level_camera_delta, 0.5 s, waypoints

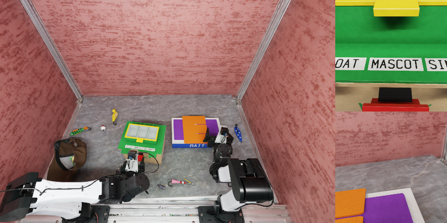R 270 753 485, 12 6 99, 99 4 -12, 90. L -132 745 320, 11 38 92, 99 1 -12, 42. Camera 892, 1 77 63, 100 -1 0

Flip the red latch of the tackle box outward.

L501506496512501499497
